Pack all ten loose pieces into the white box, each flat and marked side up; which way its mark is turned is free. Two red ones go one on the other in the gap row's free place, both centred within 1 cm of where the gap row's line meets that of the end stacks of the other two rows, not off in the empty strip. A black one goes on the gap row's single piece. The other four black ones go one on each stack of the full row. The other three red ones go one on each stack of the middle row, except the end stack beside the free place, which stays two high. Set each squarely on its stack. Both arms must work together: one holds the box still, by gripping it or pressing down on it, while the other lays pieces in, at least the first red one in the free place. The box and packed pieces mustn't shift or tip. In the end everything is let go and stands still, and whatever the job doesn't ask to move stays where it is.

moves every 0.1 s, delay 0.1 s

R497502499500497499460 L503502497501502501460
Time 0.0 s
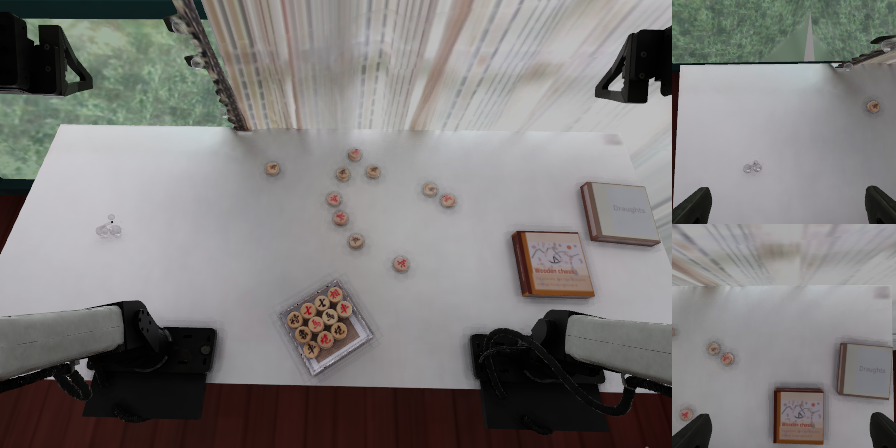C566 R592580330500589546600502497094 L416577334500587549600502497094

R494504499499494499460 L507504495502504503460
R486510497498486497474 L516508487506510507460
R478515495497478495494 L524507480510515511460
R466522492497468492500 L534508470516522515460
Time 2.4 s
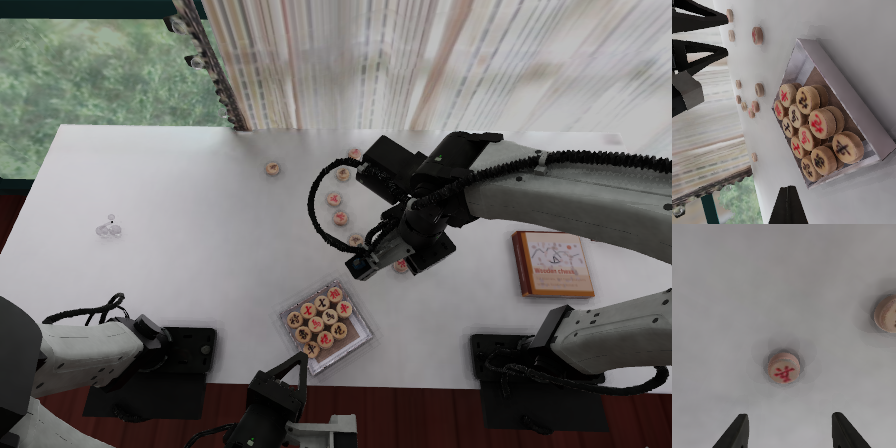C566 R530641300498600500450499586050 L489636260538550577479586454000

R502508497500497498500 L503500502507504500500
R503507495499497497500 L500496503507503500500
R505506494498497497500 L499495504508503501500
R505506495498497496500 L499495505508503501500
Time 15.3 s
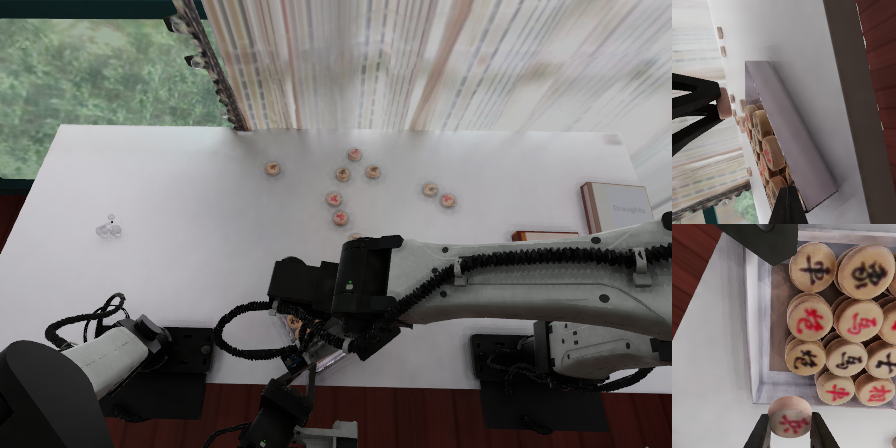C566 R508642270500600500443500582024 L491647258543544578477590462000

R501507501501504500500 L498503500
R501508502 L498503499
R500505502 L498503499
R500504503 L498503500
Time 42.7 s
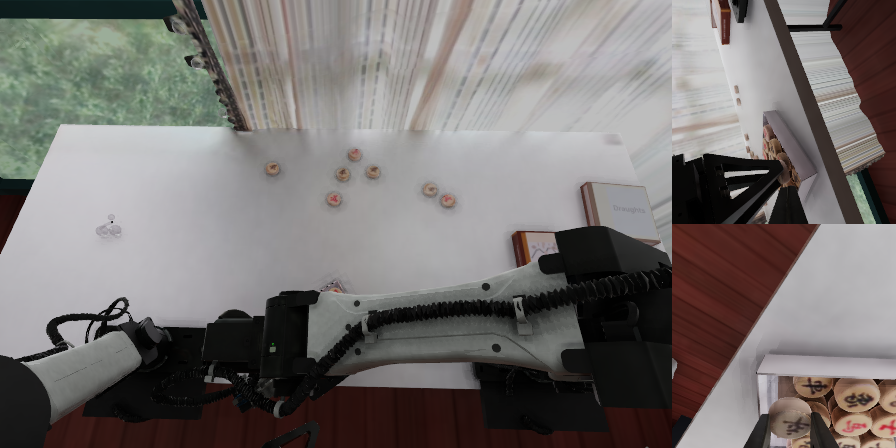C566 R494645260503600501446501584024 L493639237561546564468589467000

R497496498500504503500
R497496498500503502500
R497496498500503502500
R497495498499503502500
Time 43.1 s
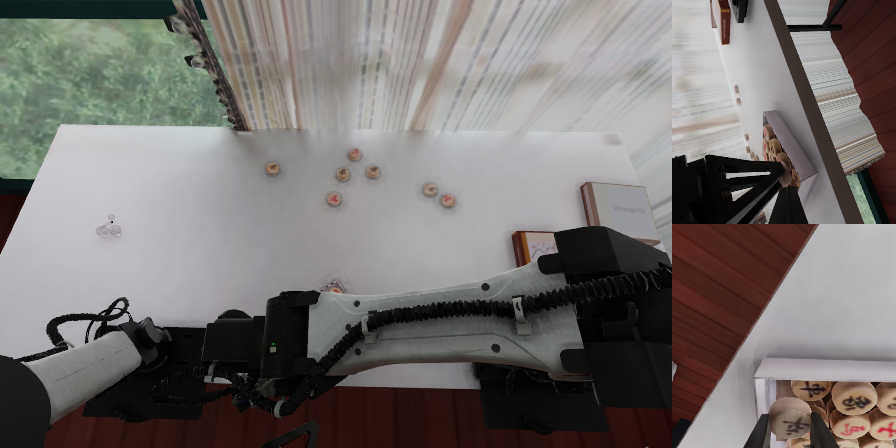C566 R493645260502600501446500584024 L493639237561546564468589467000

R497495498499502502500
R497495498
R497495498
R498495499
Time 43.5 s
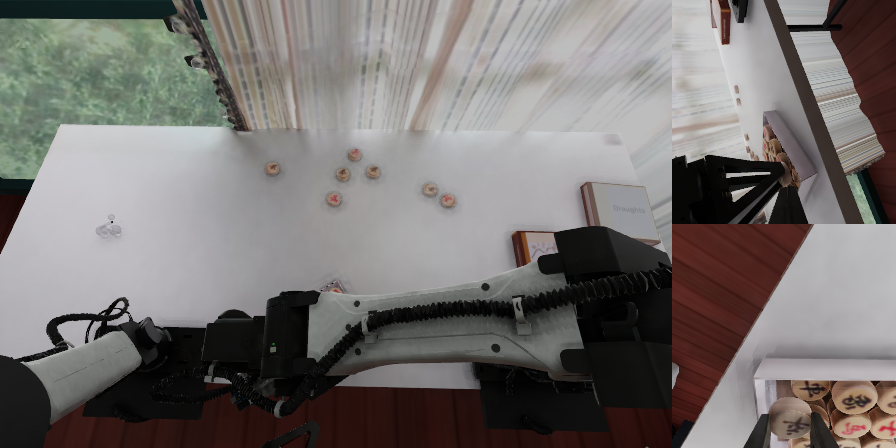C566 R493645260502600501448500585024 L493639237561546564468589467000

R498496499
R498496499
R498496499
R498496499
R498496499
R499498499
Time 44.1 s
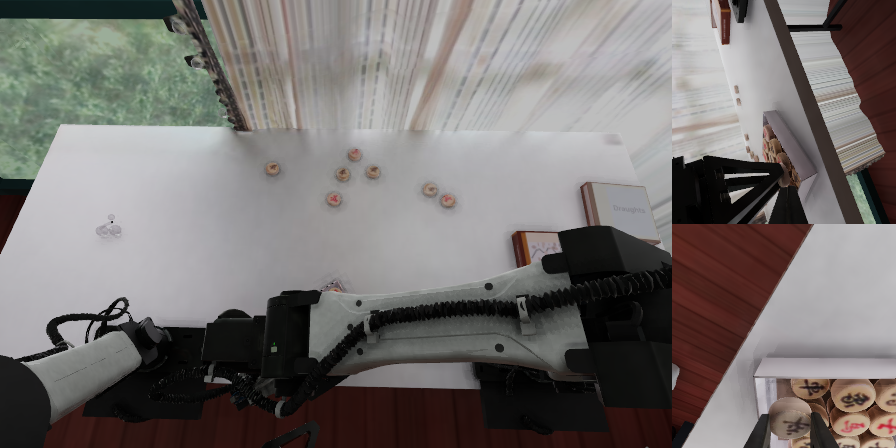C566 R493645260501600501448500586024 L493639237561546564468589467000

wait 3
R499502500
R498504500500500501500
R498506500
R498507500
R500508500
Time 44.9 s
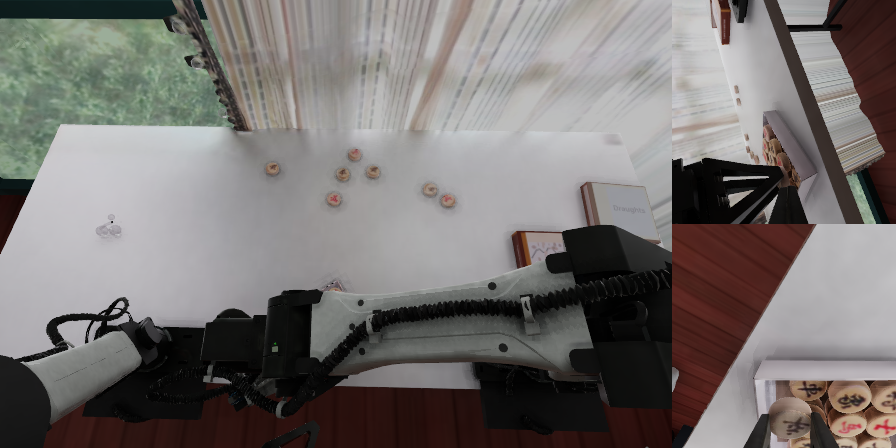C566 R492644260500600500448499586024 L493639237561546564468589467000

R502508500
R504508500
R504508500
R505509500
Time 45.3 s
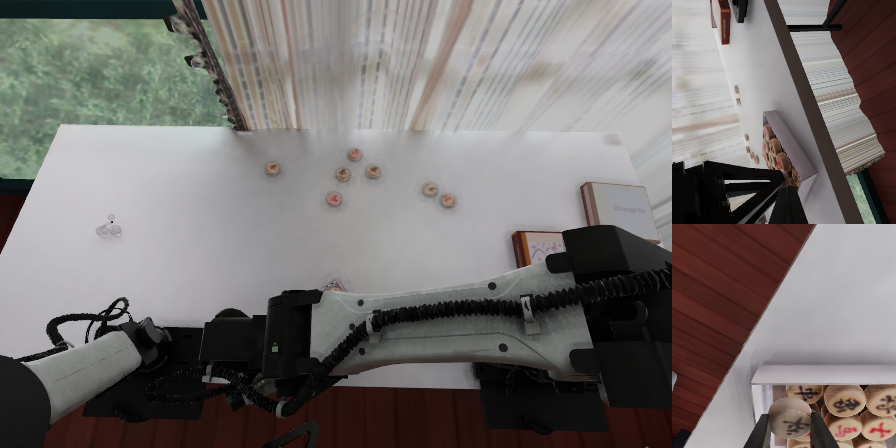C566 R491644260498600500448499586024 L493639237561546564468589467000

R505508500
R504507500
R503505500
R502504500
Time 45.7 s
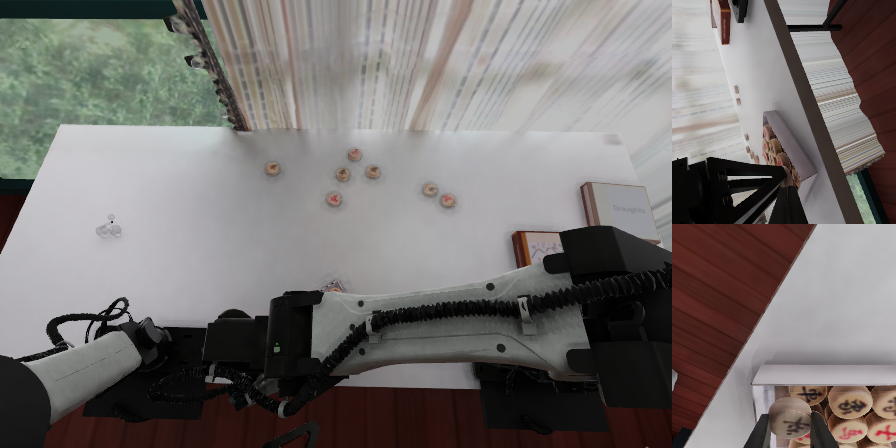C566 R492645260499600500448499586024 L493639237561546564468589467000

R502504500
R501504500
R501504500
R501504500
R501503500
R501502500
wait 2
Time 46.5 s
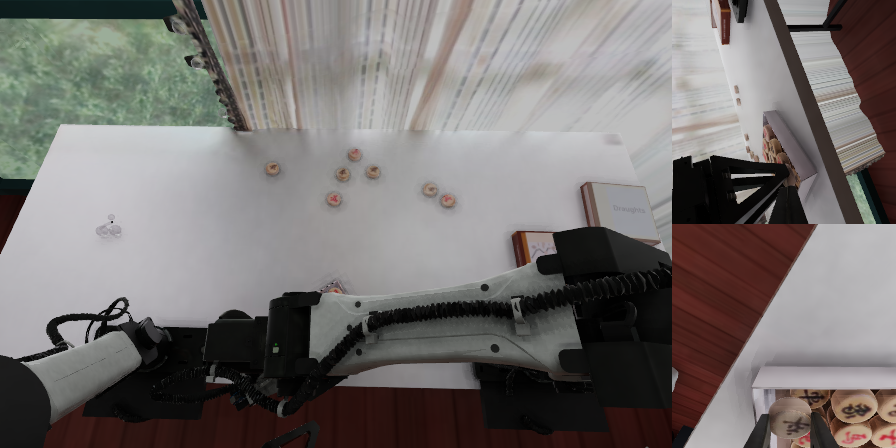C566 R492646260500600500448500586024 L493639237561546564468589467000

hold
R496501502501501502500
R492502504501501504500
R492501506501502504500
R493500508501503504500
R495500508501503503500
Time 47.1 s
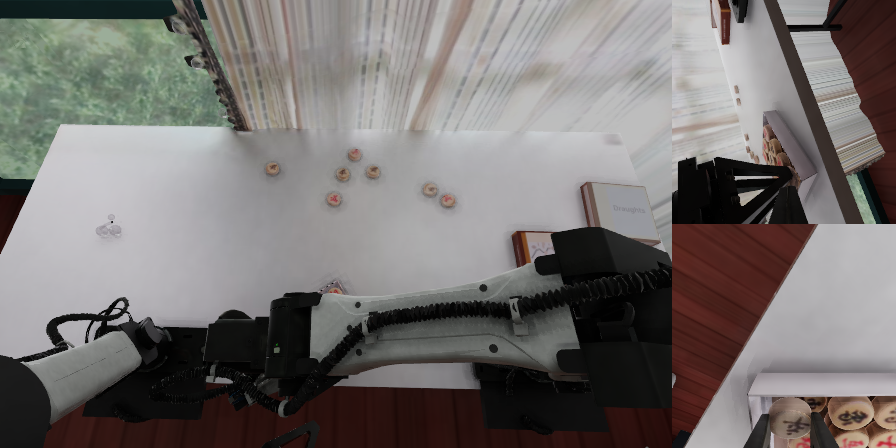C566 R491647260498600500448498586024 L493639237561546564468589467000

R497500507
R497499507
R498498507
R498498507
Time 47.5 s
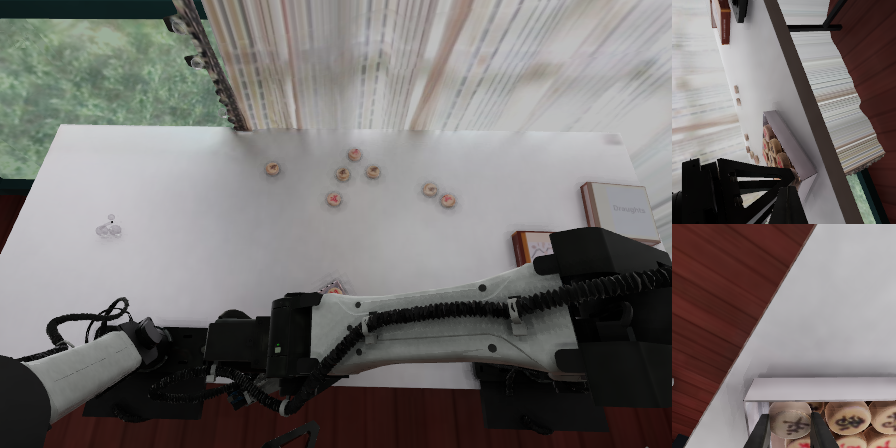C566 R490647260497600500448498586024 L493639237561546564468589467000

R498498506
R498498505
R499498503
R499498502
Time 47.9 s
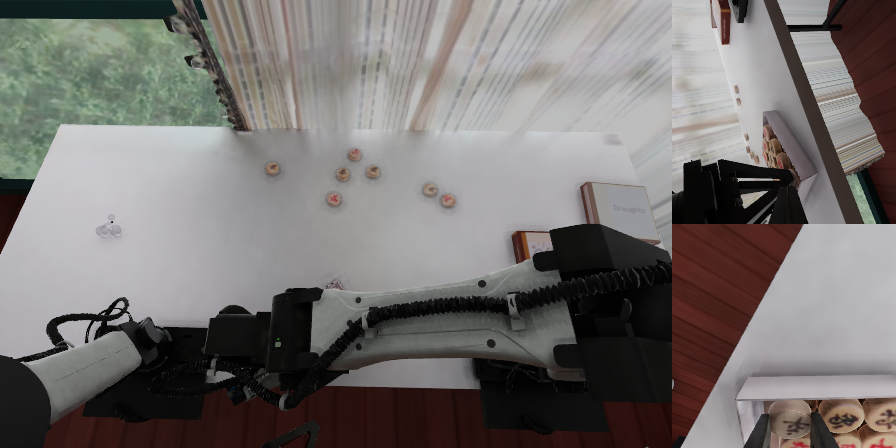C566 R490647261496600500450498586024 L493639237561546564468589467000

R499498502
R499498502
R499498501
R499498500
R499498500
R499498500
R499498500
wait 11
R499497500
R499495500
R499495500500500500514
R498495500500500501510
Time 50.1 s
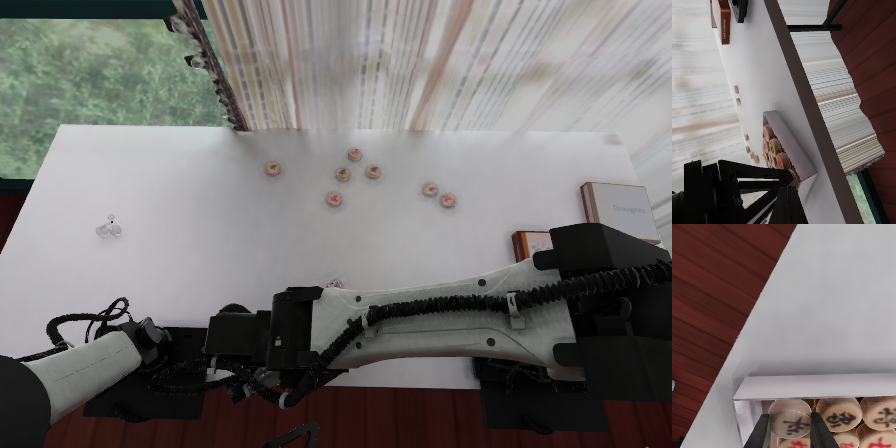C566 R490647261496600501450497587026 L493639237561546564468589467000

R498495500500500501506
R499496500
R499496500
R499496500
R499496500
R499496500
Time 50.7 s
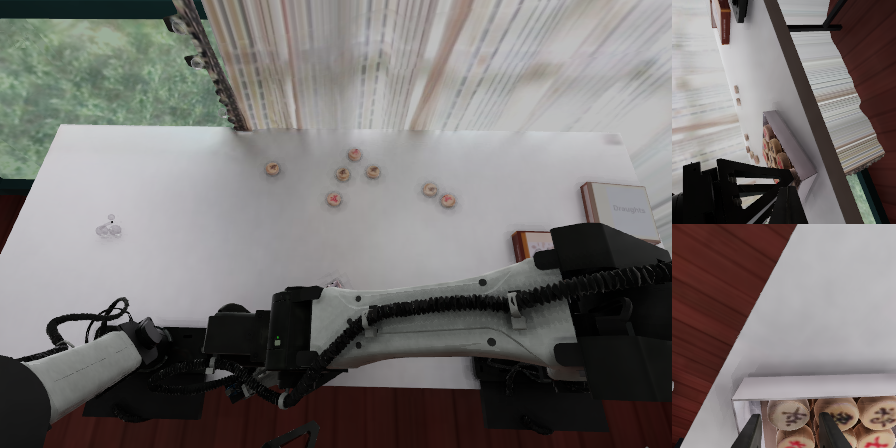C566 R489647261495600501450497587034 L493639237561546564468589467000

R500497500
R501498500
R502498500
R502499500
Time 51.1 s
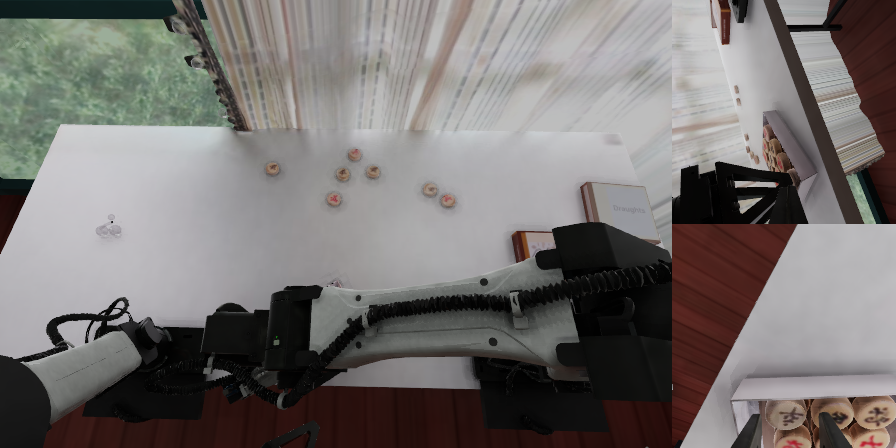C566 R489646261494600501450497587034 L493639237561546564468589467000

R502499500
R502500500
hold
hold
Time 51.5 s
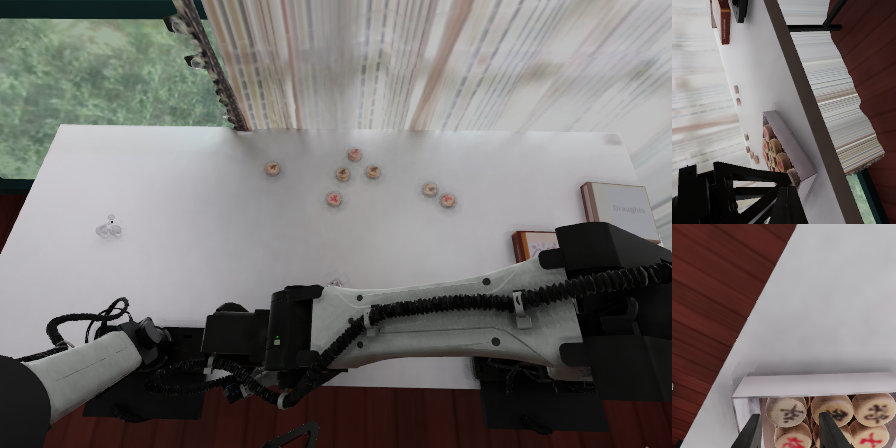C566 R489646261495600501450497587034 L493639237561546564468589467000

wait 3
R500497500
R500493500
R501487502
R501482503
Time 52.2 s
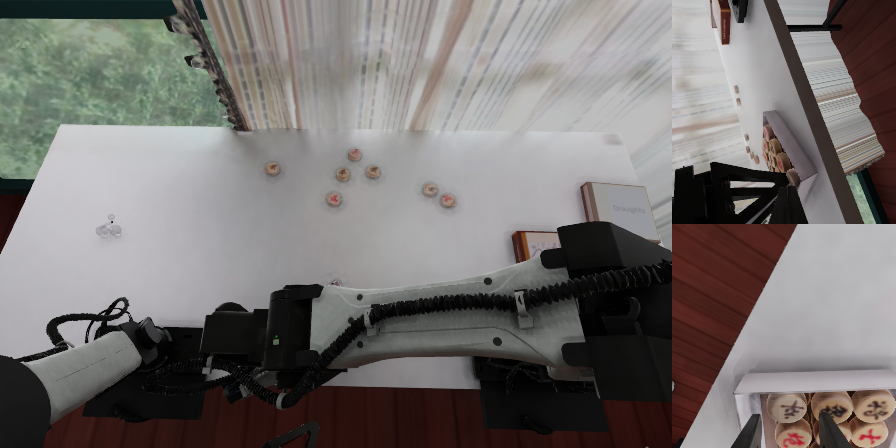C566 R489645261495600501450497587034 L493639237561546564468589467000

R505485518500499499515
R509491532500499498515
R515498556499498497508
R518501571499497497500
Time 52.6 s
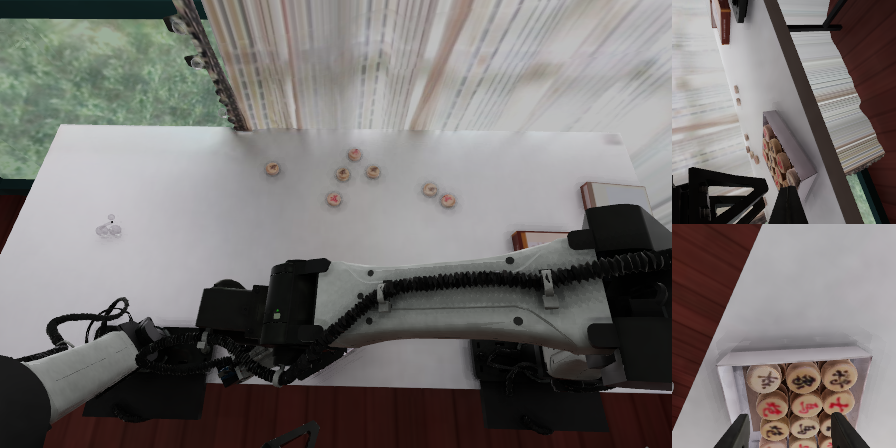C566 R489640268494600501453496588049 L493639237561546564468589467000

R519502580499495497500
R518504582499493497500
R518509580498490495500
R520517579497489493500
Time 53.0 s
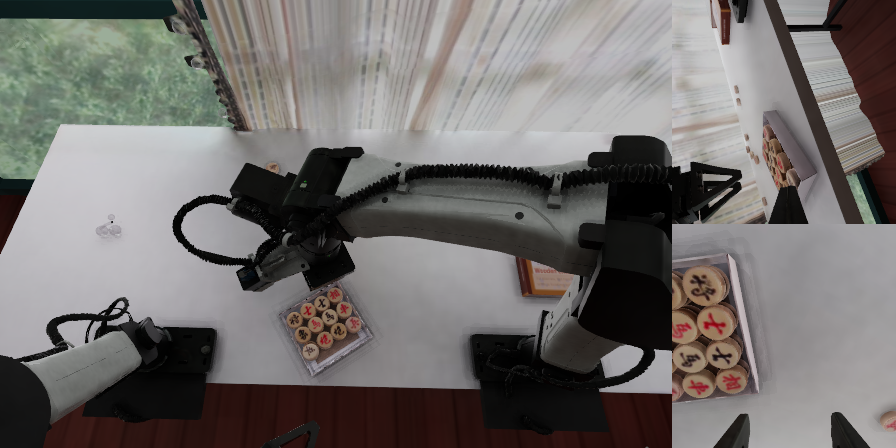C566 R493635298492600504457493590049 L493639237561546564468589467000

R521522574496489491500
R521522569495490492500
R517525551495490492500
R515529535494491493500
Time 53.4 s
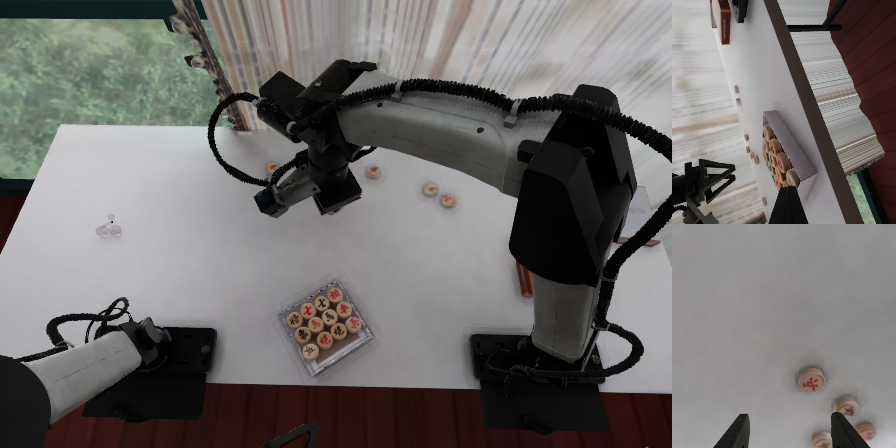C566 R497635326494600506456492589049 L493639237561546564468589467000

R512534513493492493500
R506537500494493494500
R504535495494494495500
R503533494495495495500
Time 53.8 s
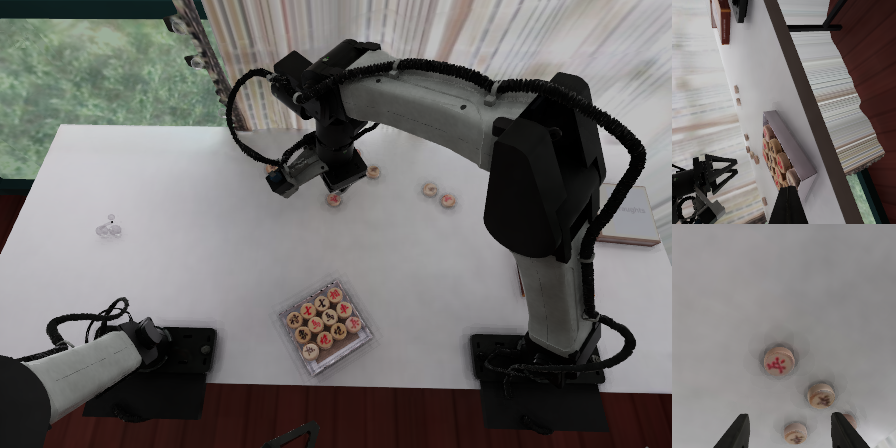C566 R500638334496600505452494588049 L493639237561546564468589467000

R503533494495496495500
R503533494495497495500
R503532494495497496500
R502532494495497496500
R502531495495497496500
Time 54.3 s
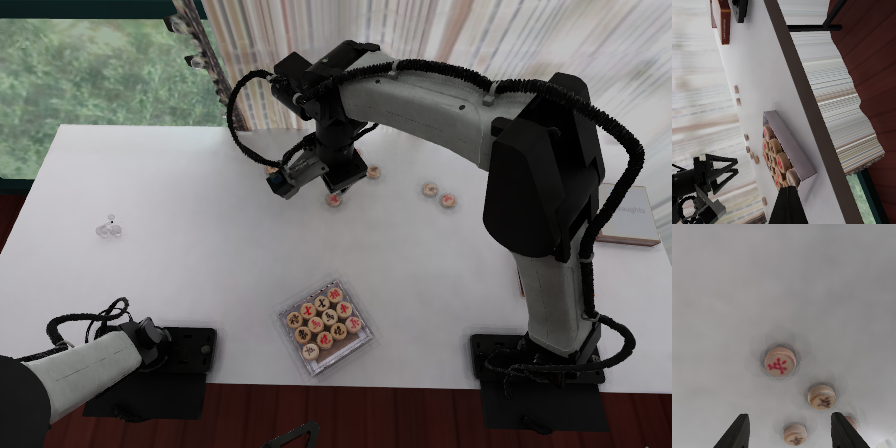C566 R500639334497600504451495587049 L493639237561546564468589467000

R501530495496497496500
R501527496496498497500
R500516497498498498500
R498505500
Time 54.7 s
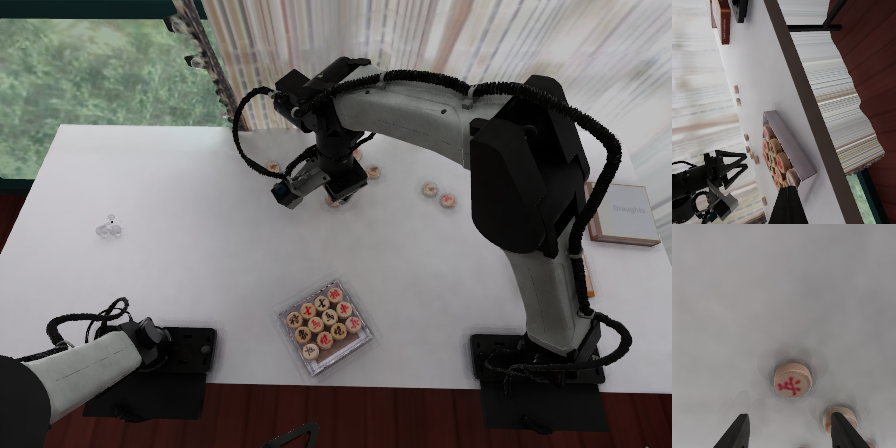C566 R501646333501600500450500586049 L493639237561546564468589467000

R497498500
R498498499
R499498499
R499498499
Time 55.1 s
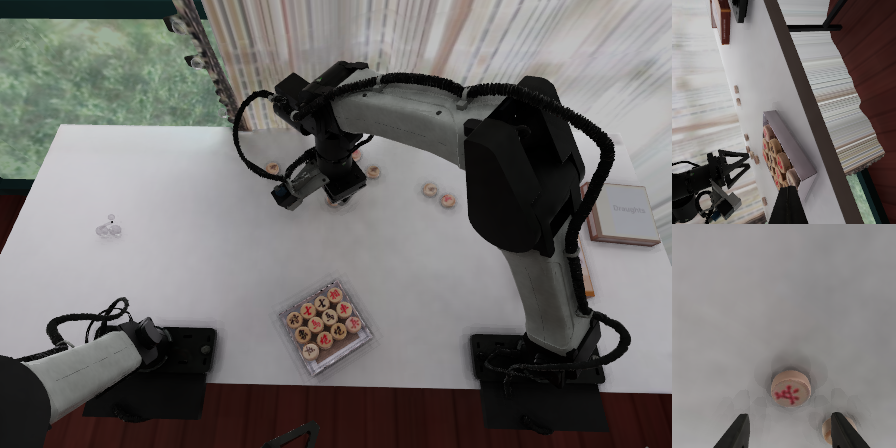C566 R501647333501600501449500586049 L493639237561546564468589467000

R500498499
R500498499
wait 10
R500503500
R499508500
R498512499
R497515500
R496514501
R496514502
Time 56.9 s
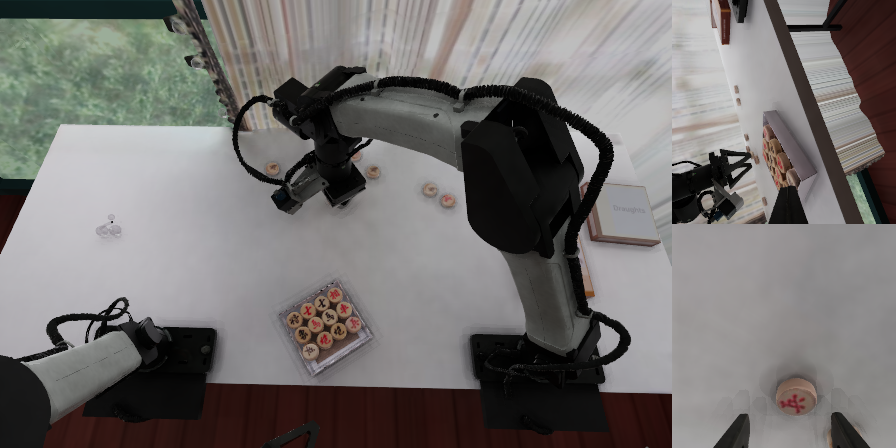C566 R500648332501600500448500585049 L493639237561546564468589467000

R498513502
R498512502
R499511502
R499510502
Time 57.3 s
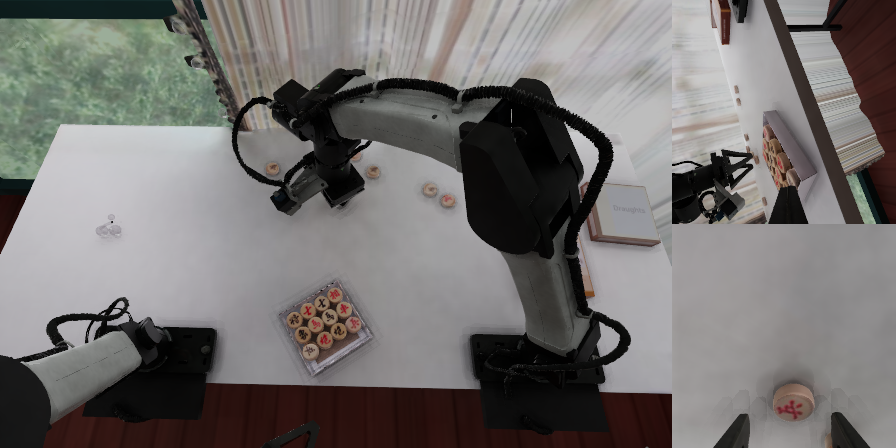C566 R500649332500600501448499585049 L493639237561546564468589467000

R499511501
R499511501
R500510501
R500509500
R500505500
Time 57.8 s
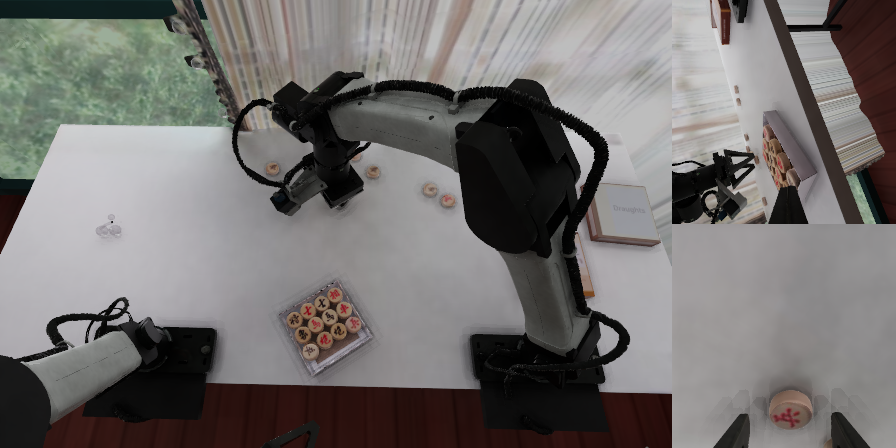C566 R499651332500600501448499585049 L493639237561546564468589467000

hold
hold
hold
R500499500500500500469
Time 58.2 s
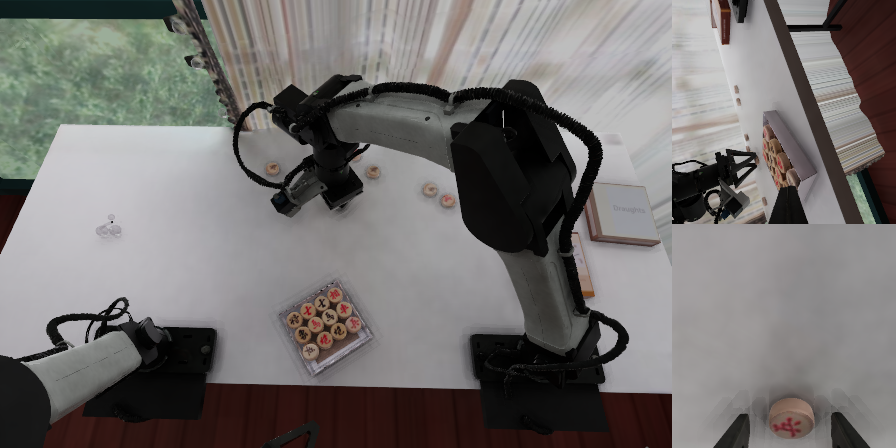C566 R499652332501600501448500585049 L493639237561546564468589467000

R500499500500500500469
R500499500500500500484
R500499500500500500494
R500499500500500500494
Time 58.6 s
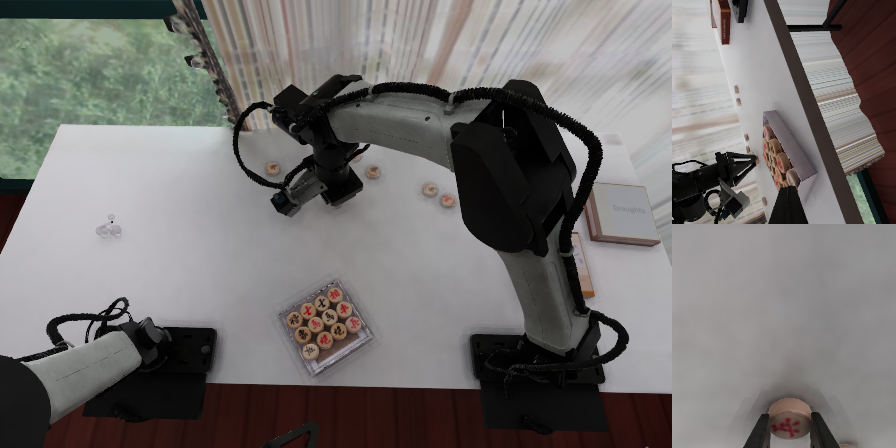C566 R499652332501600501448500586024 L493639237561546564468589467000

R500499500500500500494
R500495500500500500504
R500490499
R500478490
R499465480
R499458459
R499451443
R501456428
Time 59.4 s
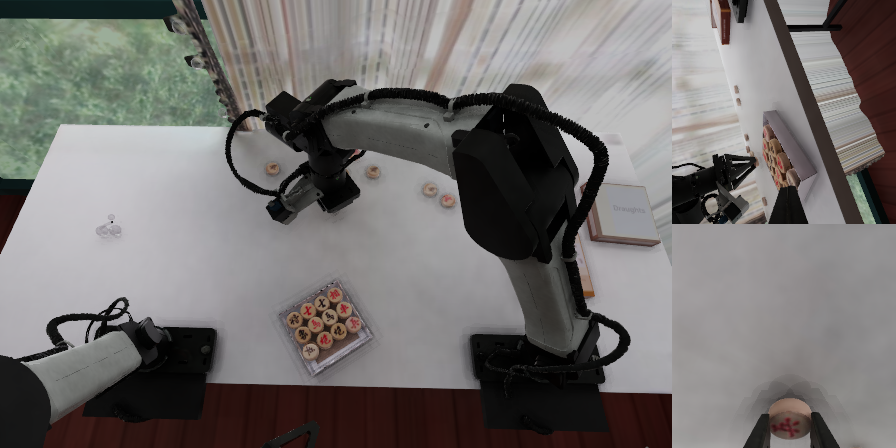C566 R498649326502600500448501585024 L493639237561546564468589467000

R501467423
R502479422500503501500
R500486425501505502500
R497487432502505504500
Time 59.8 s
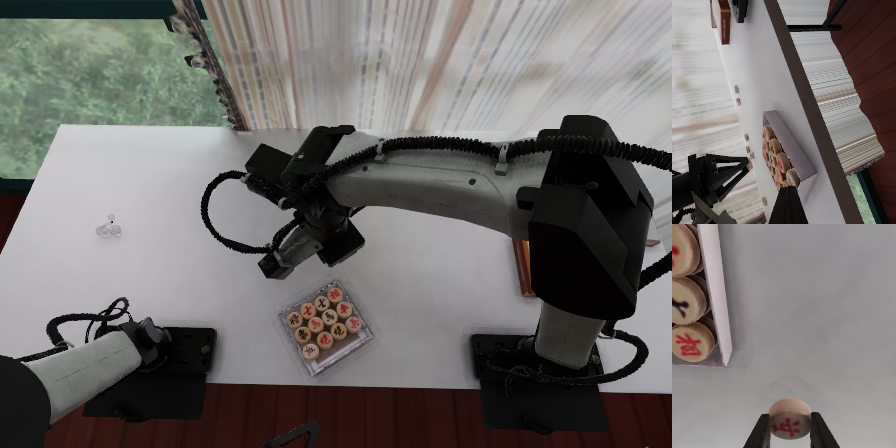C566 R499642299505600499444503583024 L493639237561546564468589467000

R493485437503506506500
R491488453503506507500
R492492466502507506500
R493498484501506506500
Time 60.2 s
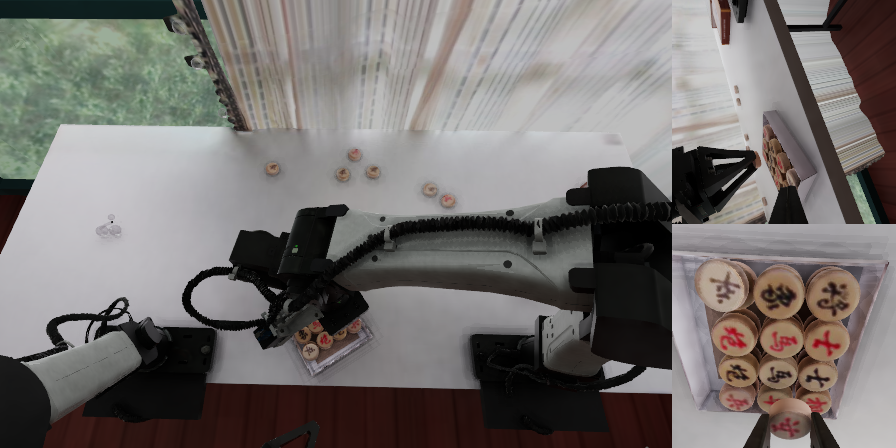C566 R499642277505600500444503583024 L493639237561546564468589467000

R494502495501505506500
R494501501501504506500
R494499501501502506500
R494496501501501505500
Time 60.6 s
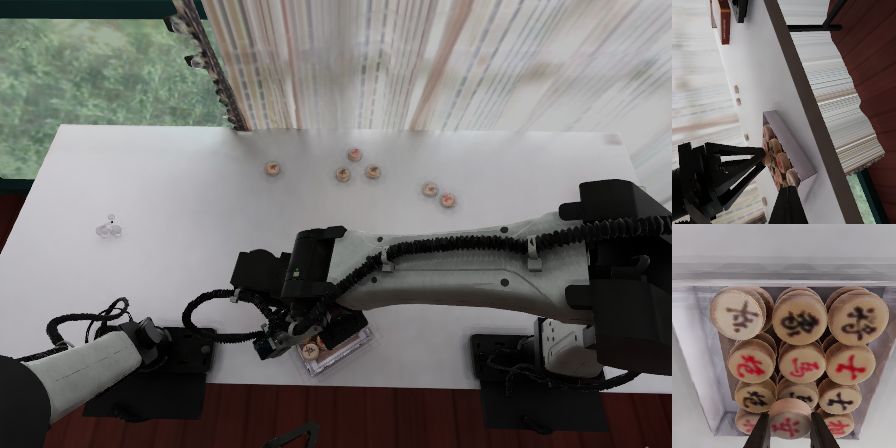C566 R499645275504600500448502585024 L493639237561546564468589467000

R495495501501501504500
R496493500501500504500
R496493500500500504500
R497493500500500503500
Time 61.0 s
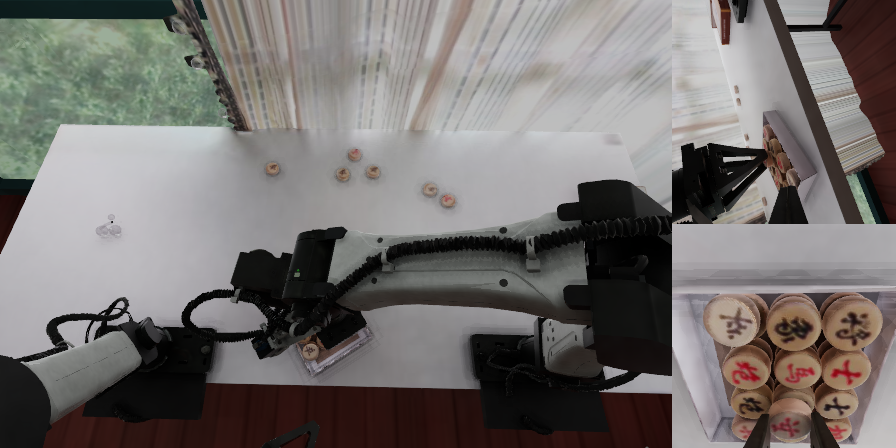C566 R498646275503600500449501586024 L493639237561546564468589467000

R497493500500500503500
R497494500500500503500
R497494500500500503500
R498494500
R499494500
R499496500
hold
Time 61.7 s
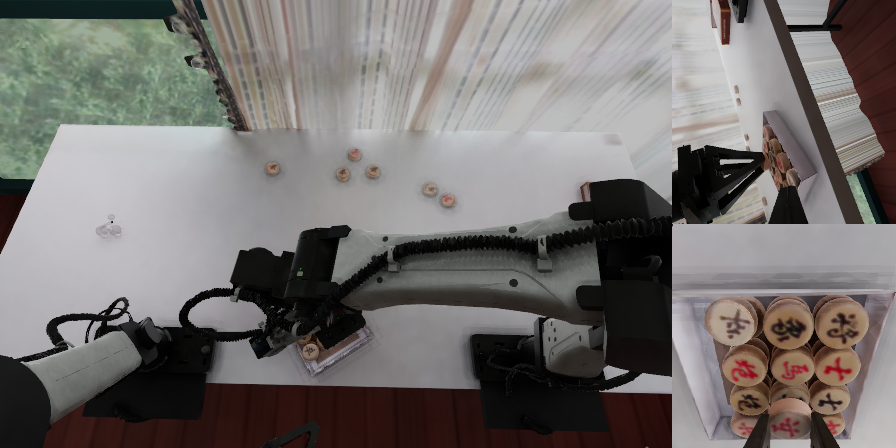C566 R498644275500600501449499586024 L493639237561546564468589467000

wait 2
R501503500
R501505500
R501505500
R500505500
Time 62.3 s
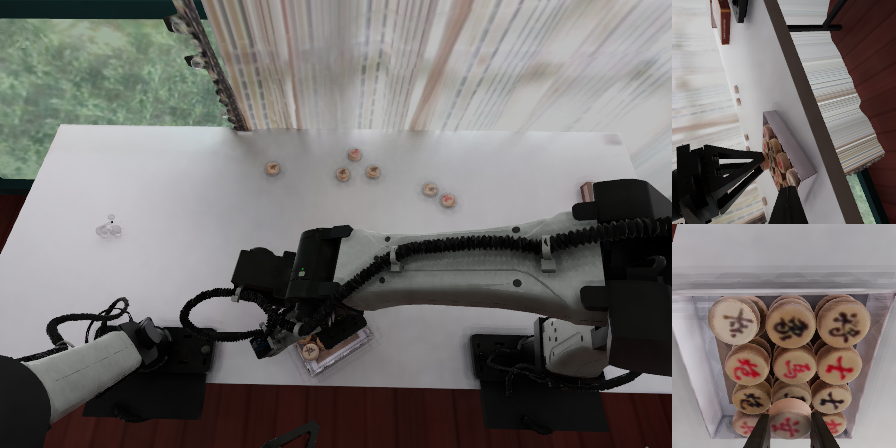C566 R498644275501600500449500586024 L493639237561546564468589467000

R499504501
R500503501
R500503501
R501503501
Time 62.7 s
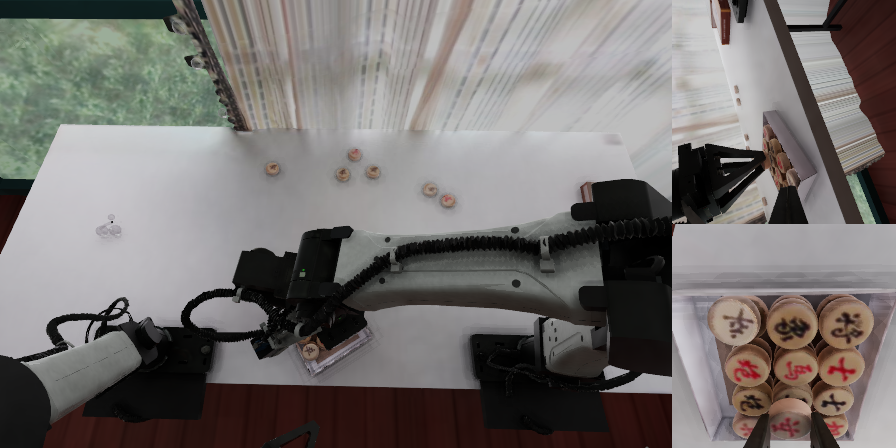C566 R498645275501600500449500586024 L493639237561546564468589467000

R500503500
R501503500
R501503500
R501503500
R500502500
R500502500
R500502500
R500502500
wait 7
R499500500500500500514
R499500500500500500510
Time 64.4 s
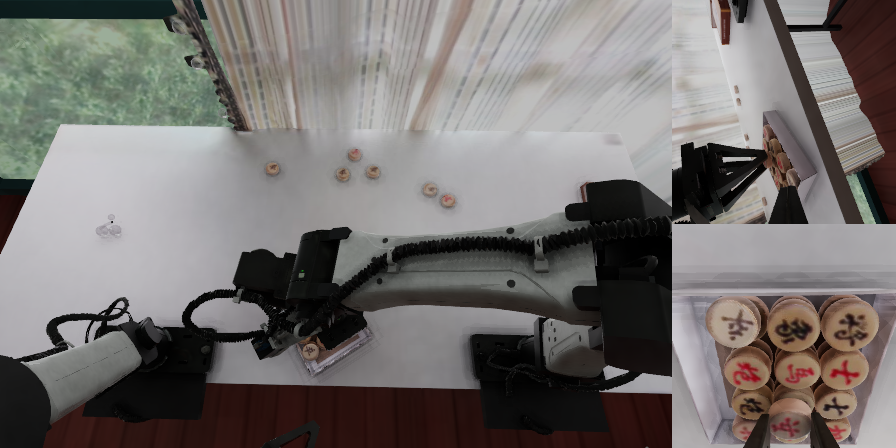C566 R498645275501600500449500586026 L493639237561546564468589467000

R499500500500500500506
hold
hold
hold
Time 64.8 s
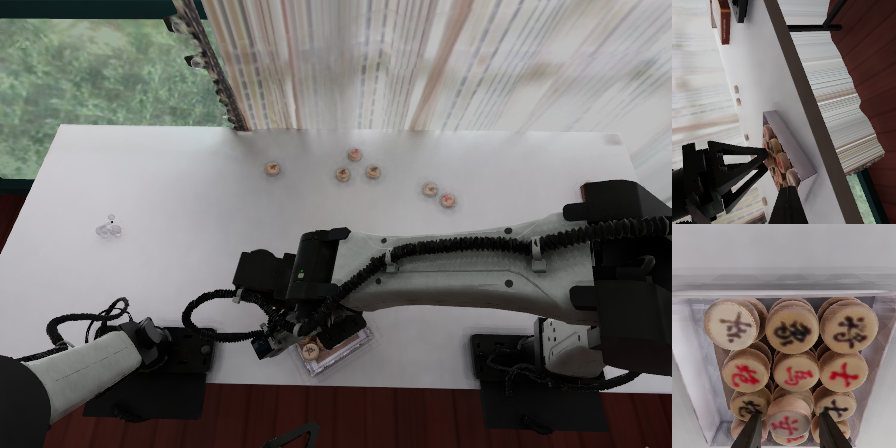C566 R498646275501600500449500586034 L493639237561546564468589467000

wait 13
R500495500
R500491500
R501483502
R505477503500501499500
R512479516500503498509
R518482530499506497509
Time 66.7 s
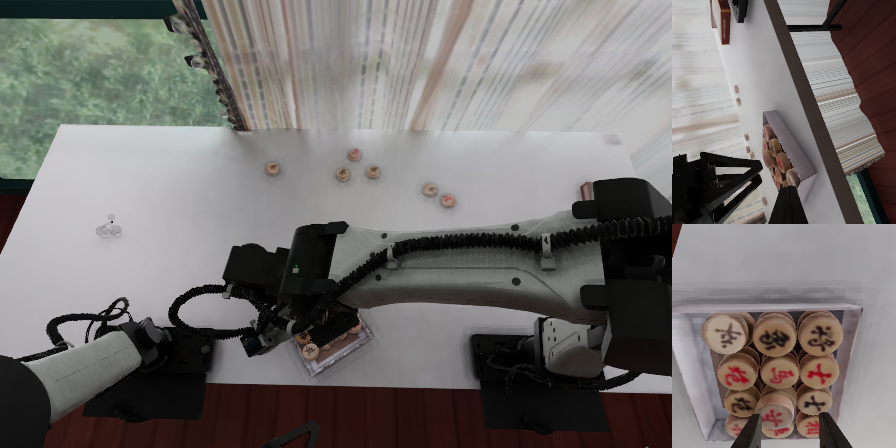C566 R494642276497600501449498586036 L493639237561546564468589467000

R525486554499510498506
R526489570499512499500
R527492578499512499500
R526496580498511499500
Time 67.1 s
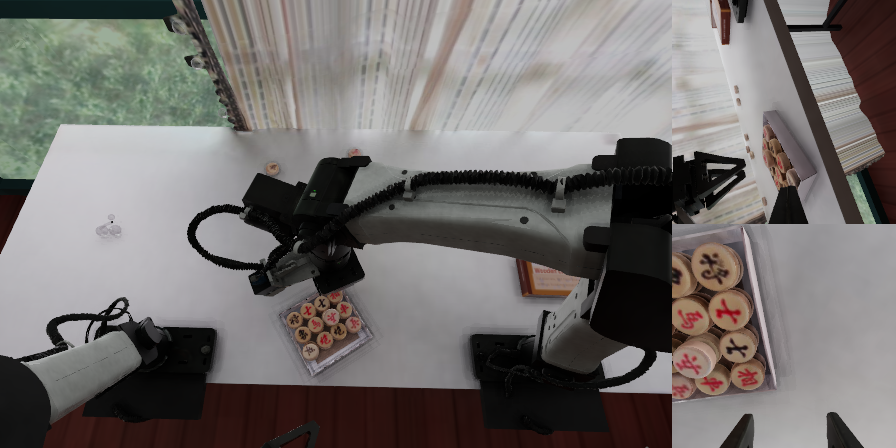C566 R498638296495600502463496593044 L493639237561546564468589467000

R526501578497510498500
R526503576496510498500
R525502575495510498500
R525501575495510498500
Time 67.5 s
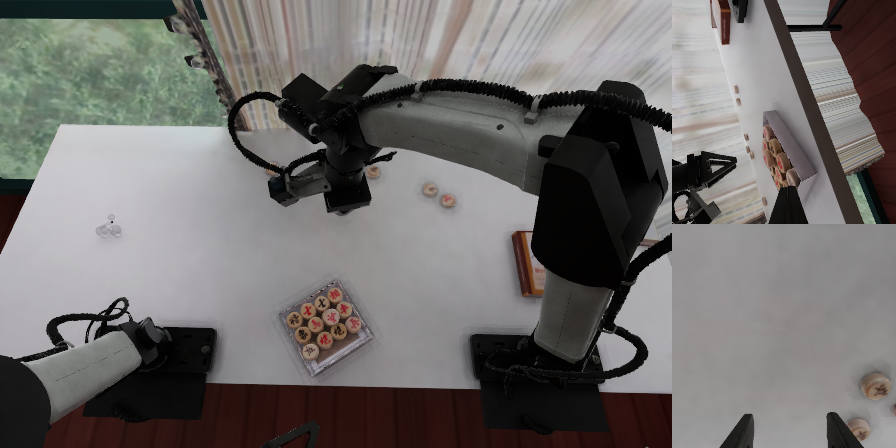C566 R502638327493600504481494598044 L493639237561546564468589467000

R524504568494510498500
R525506559493509498500
R521513538492506497500
R518518520492504497500
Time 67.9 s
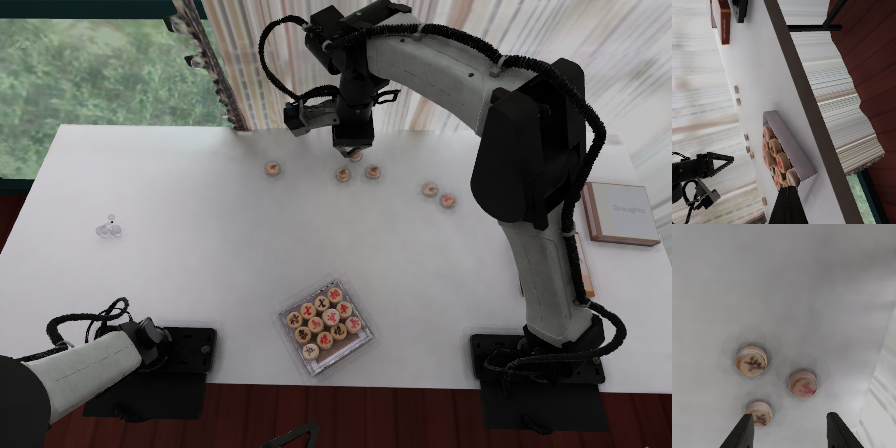C566 R506638357490599507496492600044 L493639237561546564468589467000

R513522500491501496500
R508523490492499496500
R505518489494498497500
R504514489495498498500
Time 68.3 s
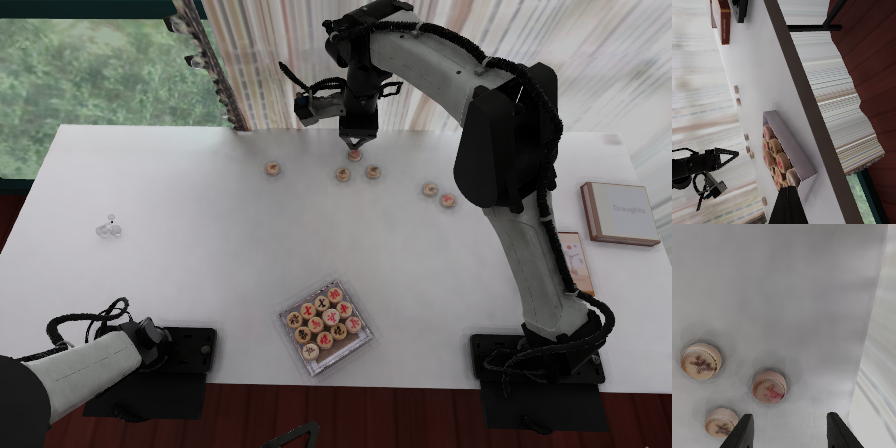C566 R509643362492600504500496600044 L493639237561546564468589467000

R504513490495498498500
R504512491496498498500
R503510492496498498500
R503510492496498498500
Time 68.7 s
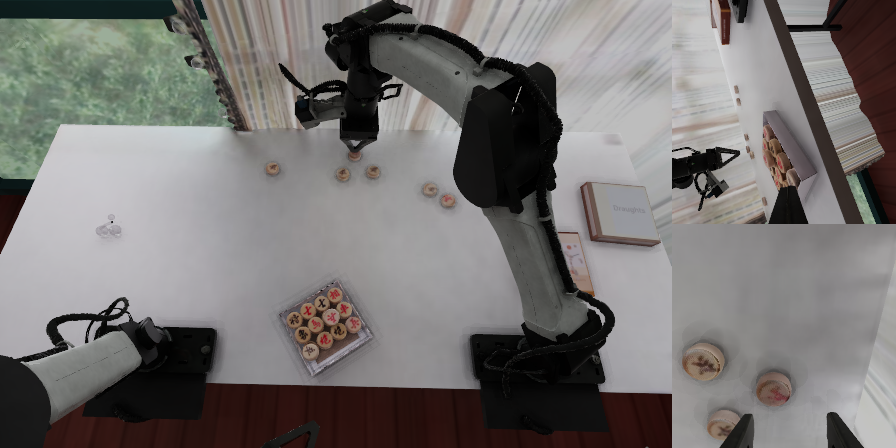C566 R510644362492600503500497600044 L493639237561546564468589467000

R503510492496498498500
R503510492497498499500
R503509493497498499500
R502506495
hold
R499498501
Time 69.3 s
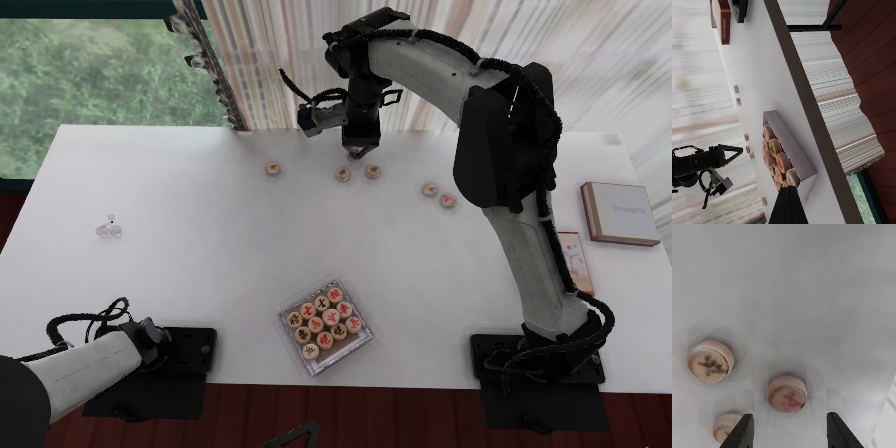C566 R511647359494600499499501600044 L493639237561546564468589467000

R499498501
R499498501
R500498501
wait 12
R499504499
R499508499500500499500
R500511499
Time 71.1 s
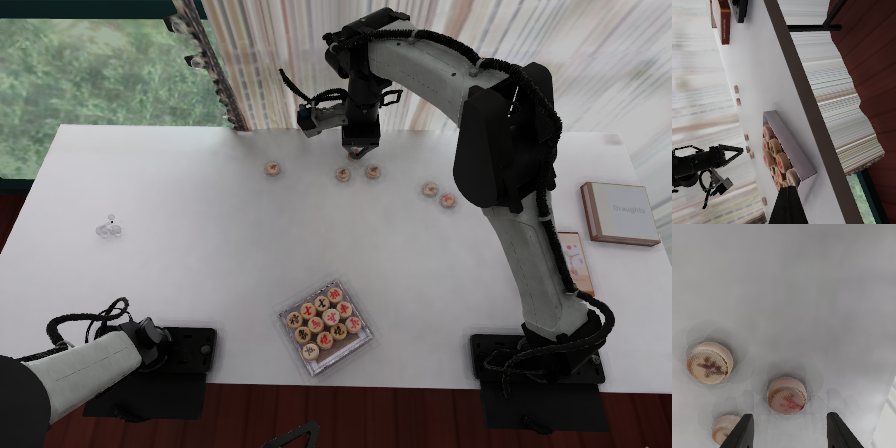C566 R511648359494600499498501600044 L493639237561546564468589467000

R499511499
R499511499
R499510499
R499507499
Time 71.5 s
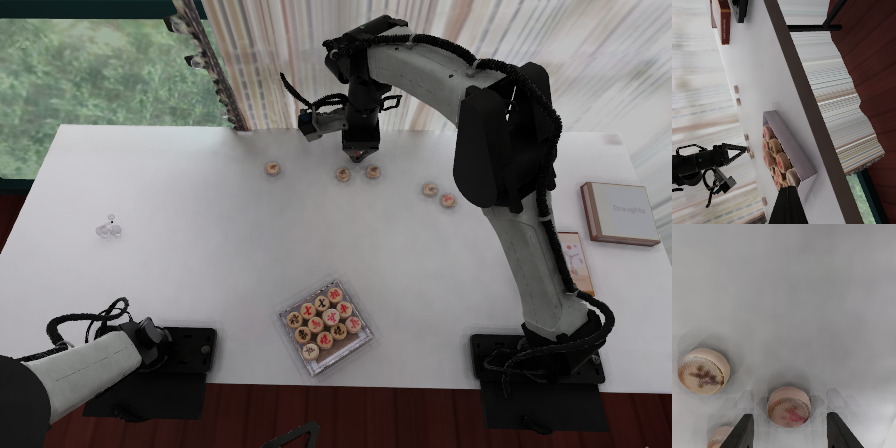C566 R511650359494600499498501600044 L493639237561546564468589467000

R499507498
R499505498
R499503499
R499503499
